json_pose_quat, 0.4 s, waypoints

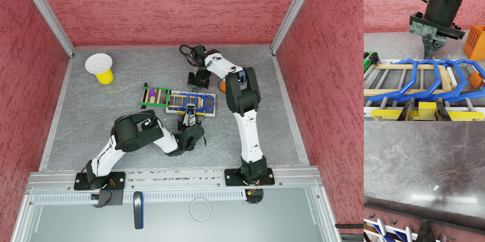R 431 -96 29, 3 26 -97, -13 -96 -26, 0. L 295 -74 49, 97 -12 -21, -12 -99 1, 28. Camera -195 -17 917, 46 -2 -89, -3 -100 0
{"right": {"position": [0.431, -0.096, 0.029], "rotation": [0.131, -0.989, 0.066, -0.008], "gripper": 0.000}, "left": {"position": [0.295, -0.074, 0.049], "rotation": [0.042, 0.775, -0.045, 0.629], "gripper": 0.028}}

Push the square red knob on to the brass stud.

{"left": {"position": [0.241, -0.072, 0.069], "rotation": [0.034, 0.810, -0.066, 0.582]}}
